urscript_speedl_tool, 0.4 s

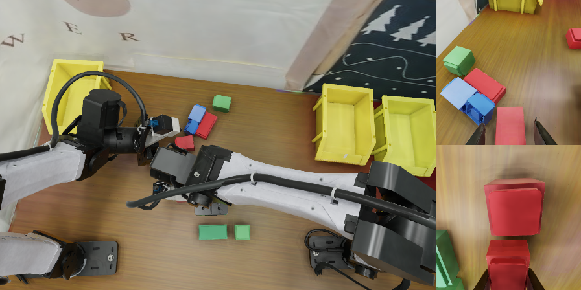R -6 688 80, 0 100 0, -3 0 100, 32. L -83 674 202, 86 50 15, 17 1 -99, 43. Camera 728, 1 96 27, 100 -1 0

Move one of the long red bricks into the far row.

speedl(in_tool([-0.001, -0.001, 0.035, -0.02, 0.00, 0.02]), a=5) # right
rq_move(255) # right
speedl(in_tool([-0.049, 0.000, 0.029, 0.00, 0.00, 0.00]), a=5) # left
rq_move(132) # left
